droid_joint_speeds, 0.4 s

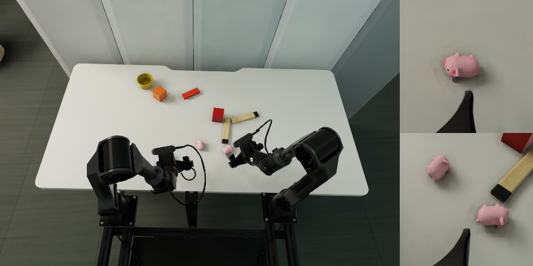R joints 34 95 -8 1 -34 -3, 222 -156 75, 56 36 -74, 54 -84 -1, 80. L joints -76 103 -23 -85 -40 3, 181 99 76, 63 -9 -77, 9 -98 19, 79. Camera -189 25 1021, 47 -3 -88, -2 -100 2

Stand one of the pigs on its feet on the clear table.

[0.02, 0.11, 0.03, 0.00, -0.13, 0.00, 0.21, -0.14, 0.19, 0.01, -0.17, -0.20, 0.05, 0.22]
